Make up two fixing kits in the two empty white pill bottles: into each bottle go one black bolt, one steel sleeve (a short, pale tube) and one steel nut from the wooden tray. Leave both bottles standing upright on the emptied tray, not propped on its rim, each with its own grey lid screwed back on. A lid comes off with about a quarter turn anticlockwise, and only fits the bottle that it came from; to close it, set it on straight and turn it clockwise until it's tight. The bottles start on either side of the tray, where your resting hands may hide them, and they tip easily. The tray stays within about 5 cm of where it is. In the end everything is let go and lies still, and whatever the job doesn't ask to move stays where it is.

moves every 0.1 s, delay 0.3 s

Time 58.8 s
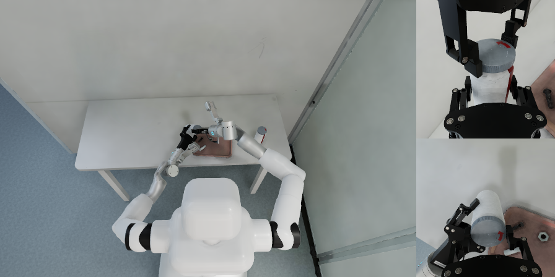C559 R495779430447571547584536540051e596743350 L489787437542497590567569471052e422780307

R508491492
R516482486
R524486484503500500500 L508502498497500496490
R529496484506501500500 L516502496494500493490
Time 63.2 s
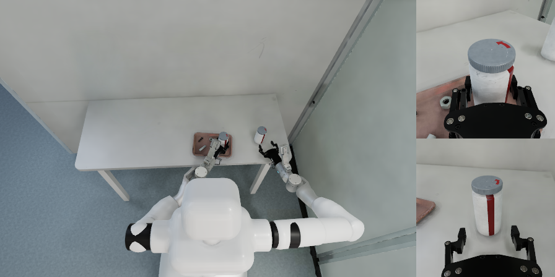C559 R589798420466518592594500535066e636740300 L531800426547518587588500453052e445787310

R491502525 L500500500500500500513
R492501526
R493501525 L496500492
R493500523 L492499484
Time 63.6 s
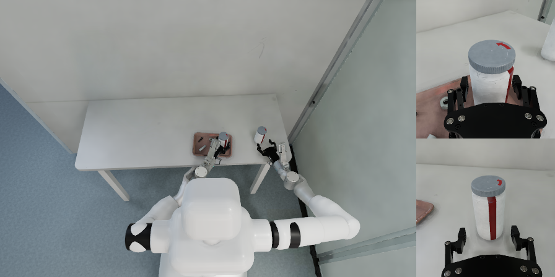C559 R587800425466518592594501535066e634743303 L531799426547518587588500453065e445787310

R495499518 L490498479
R496498514 L489496477e481501485
R498498507501501499460 L488488476500501502500
R499498503501501500460 L488481474500503504500
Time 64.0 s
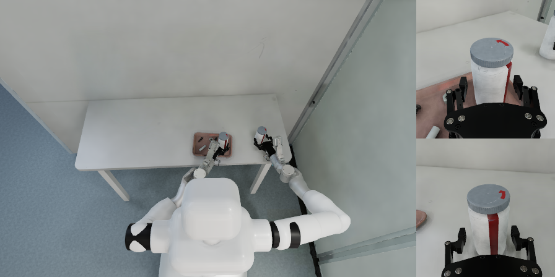C559 R584801434466518592594501535066e631748308 L529798423547517587588500453066e442787307

R499499501500500500460 L492485483501502503500
R499499501500499500460 L496485493502505507500
R500499501500500500460 L498482498502509513500
R501499501500500500460 L499472502503511515500
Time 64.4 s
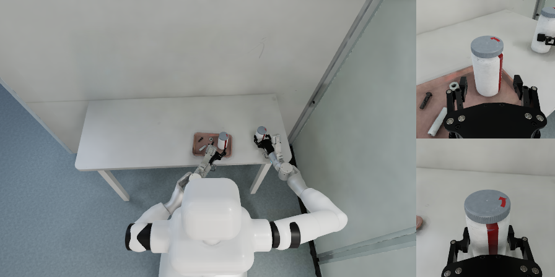C559 R583801437467517593594500534052e629750310 L525793414548519586587503451066e434786303

R500499501 L500471503504511515500
R499485501 L501470503504511515500
R499471501 L501471503504511515500
R494456501506499494490 L501469504504511515500
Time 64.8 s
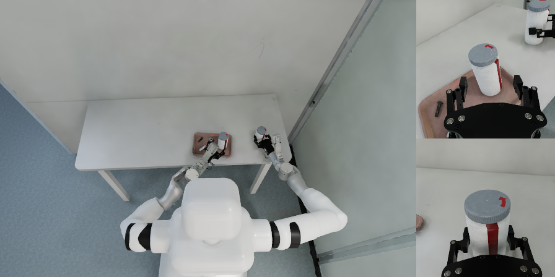C559 R583801437466517592594500535052e630749310 L524786412555527579578518440066e428782309

R488451500510498489490 L500470505504511515500
R483451499511496487490 L500469505505511515500
R481453499511496486490 L499470504504510515500
R475460498512497486490e502496499 L500470504504511515500
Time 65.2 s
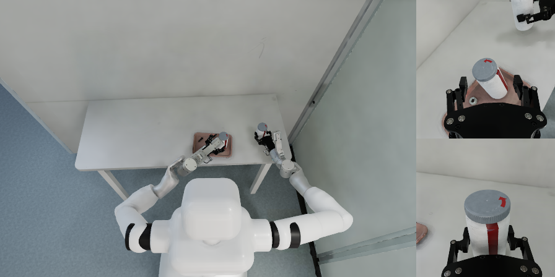C559 R582790437467516593593493535052e632745308 L525776413560537571561536429066e422773322

R469466497512497487490e499502501 L500471505505511516500
R465479495511497488490 L499476507504509515500
R464487495510497488490 L500478506504509514500
R474494496506497492490 L499485505503506510500
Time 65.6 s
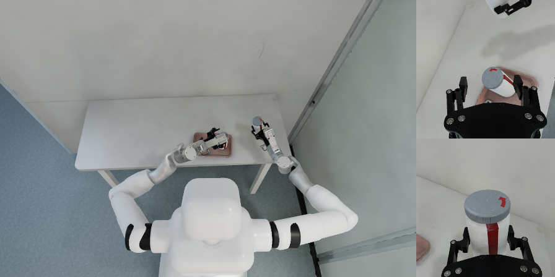C559 R573773436465508593588468536052e634741308 L526765413563547562539550423066e418759335

R474496497506497493490 L500487505503505508500
R468498497508498490490 L502490504502507510500
R466499496507498491490 L502488505502507510500
R471498496506498493490 L504489507503506509500
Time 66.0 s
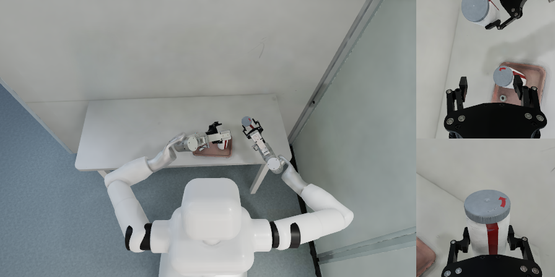C559 R561768434462502592580450534052e632744310 L526758414561556557520558421066e417744344

R475498497506498493490 L506492508503506508500
R478499497505498494490 L506493506502505507500
R482499498504499496490 L505494506501503506500
R486498498503499496490 L505495505501503505500
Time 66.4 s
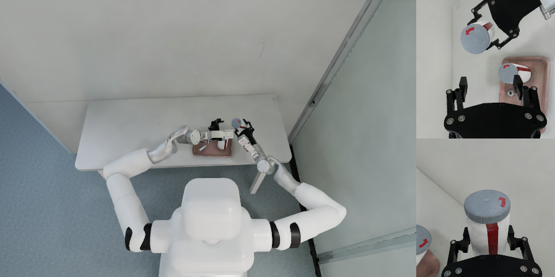C559 R549768433459498591572437530052e629747314 L527755416558562552504562422066e419734348

R492499499 L505498505501504505500
R498498500 L505501505501504505500
L506502505501503505500
L506501505501503505500
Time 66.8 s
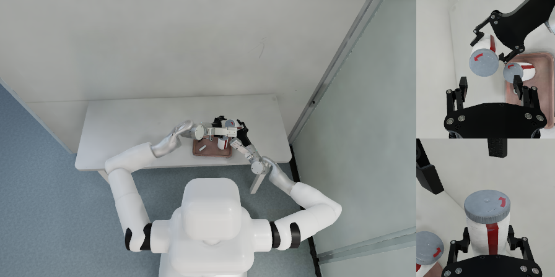C559 R543768432458496591567432528052e627749317 L529753418556566550495563422066e422728352

L506501505501504505500
L506501505501504505500
L503501503501502503500
hold
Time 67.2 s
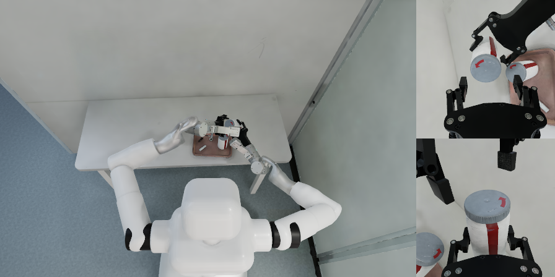C559 R542768432458496590567431528052e627749317 L531754420554569548486563424066e425724353

hold
hold
hold
L503503504
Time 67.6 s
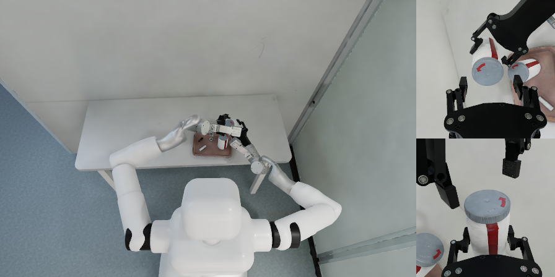C559 R542767432457496590567431528052e627749317 L532754421553571547482563425066e428722354

L505505506
L505506506
L504506504
L504506503
L504506503
L504507503
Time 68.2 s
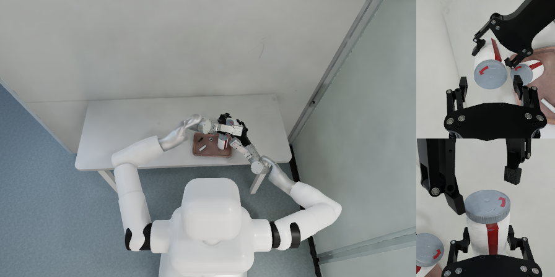C559 R542767432457496590567431528052e627749317 L534755423553571547482563425066e429723355

L503505502
L502503501500500500460
L501501500500500500460
L500502500500500500460
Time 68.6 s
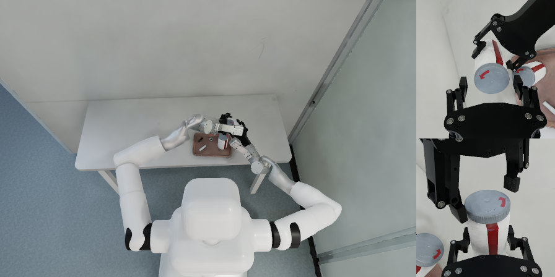C559 R542767432457496590567431528052e627749317 L535757425553571547482563425066e431723355

L500501501500500500460
L501501501500500500460
L500501501500500500460
L500501501488484490490
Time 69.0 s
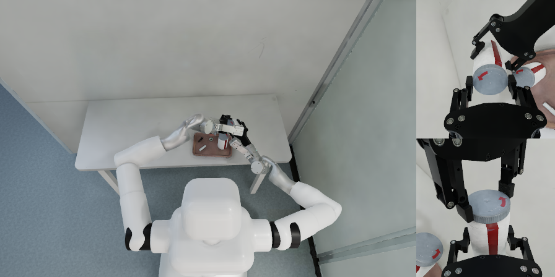C559 R543767432458496590567431528053e627749317 L535758425553571547482563425050e431724356

L500501500477468479490
L501500500473464475490
L501501500473464474490
L502501500473464474490
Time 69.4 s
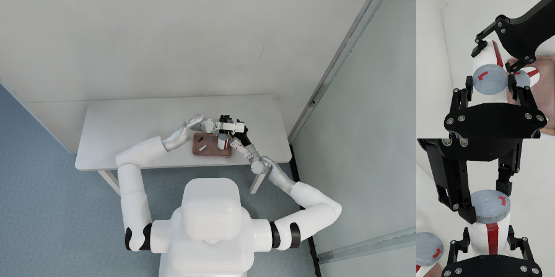C559 R542768432457496590567431528053e627749317 L535758425552571547501555416050e433727356

L500501500471462474490
R498500499 L498501499465455470490
R496500498 L497502498458447466490e522533493
R495501497 L495504496464457472490e518526494
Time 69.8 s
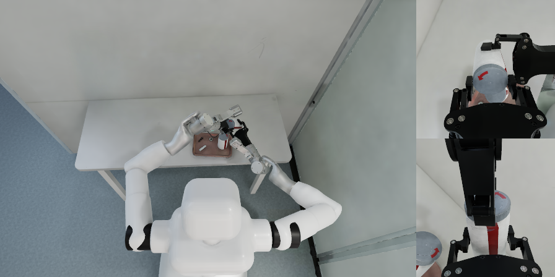C559 R543767433458496591567431527053e627749317 L536758425554570548549520415050e438738355

R492504495 L491507494470467480490e513518495
R491505494 L490508493477478488490e509512497
R493505495 L493507494487489495490
R498502498 L499502499497497499490
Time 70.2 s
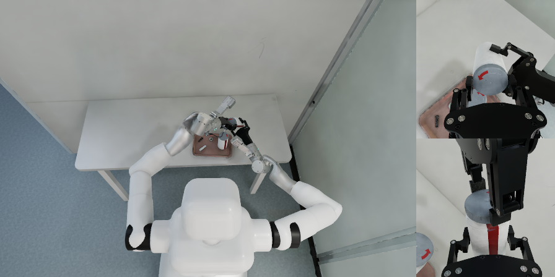C559 R544766434459494591567431526053e627749317 L537756426555567550578480441050e441744353

hold
hold
hold
L497496497
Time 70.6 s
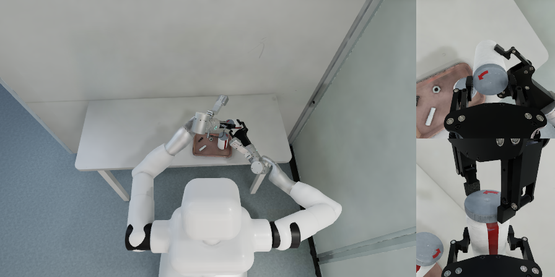C559 R543767432458496590567431528053e627749317 L535758425553570547582471451050e443746353

L493491494
L486489491500503501490e477483502
R502501502 L481490490500505503490e469477502
R502501502 L471502496502509508490
R502500502 L468514498502513510490
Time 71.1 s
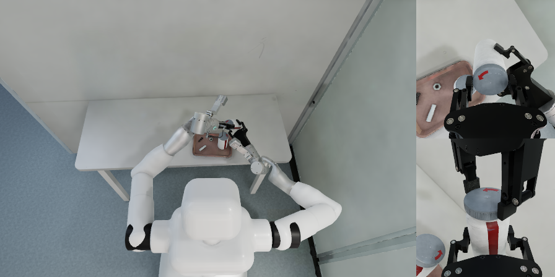C559 R542767432457495590567431528053e627749317 L534756423553571546582470451050e441745353

R503500501 L467520499501514511490e472480496
R502501501 L467520499501514511490e465459497
R502501502 L474511503501507508490
R502500501 L473511503501507508490
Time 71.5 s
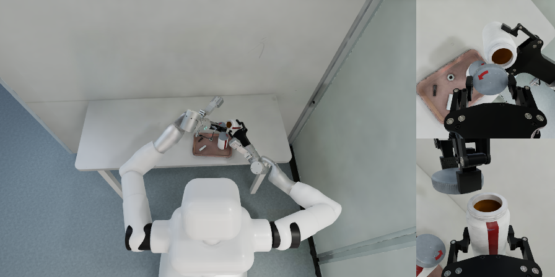C559 R542767432457495590567431528053e627749317 L524758420553575539575479438050e431739352

R502500501 L472516498501513510490e483469495
R502500501 L476511501501507508490e487472496
R502500501 L476511502501507507490
R502500501 L472516499501513509490
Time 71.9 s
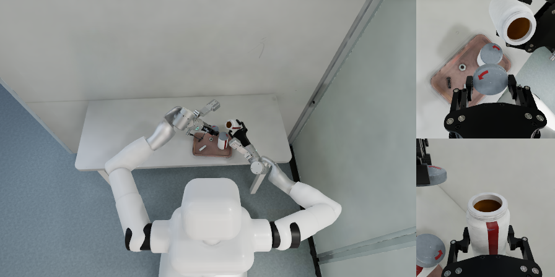C559 R542767432457495590567431528053e627749317 L515765419550581531566488426050e422727351

R502500501 L467520499500514511490
R502500501 L468519500501514512490e497464496
L470520500501514512490e502467497
L470520501501514513490
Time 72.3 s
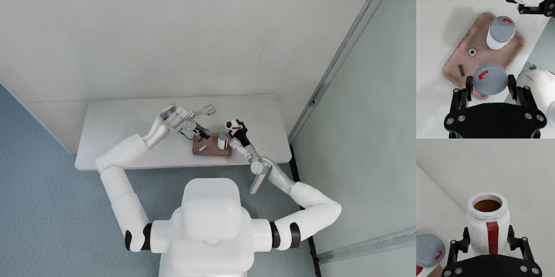C559 R542767432457495590567431528053e627749317 L505771419545586525553496415050e417717350

L473523500498509512490
L475526500496503512490
L480523500496501510490
L484525499495500510490
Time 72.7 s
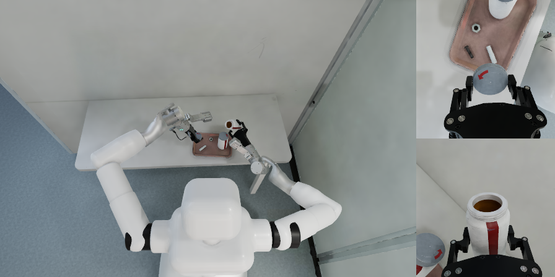C559 R542767432457496590567431528053e627749317 L493780419534592517535504406050e418707349

L484530500494499511490
L486530498494499510490
L487530498494499511490
L489529499494499511490
